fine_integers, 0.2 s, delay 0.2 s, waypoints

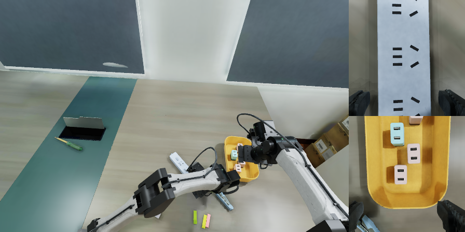R 317 -282 181, 35 -2 -94, -6 -100 0, 69. L 253 -75 29, 39 26 -88, 64 -76 6, 62. Camera -80 39 838, 69 2 -73, 7 -100 3
31730,-28188,18135,30820,-880,5552,6940,25295,-7469,2904,-27599,-10309,-7102,6153

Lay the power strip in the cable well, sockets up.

31735,-28163,18090,30829,-877,5507,6999,25928,-7063,2395,-27536,-10432,-7075,6173
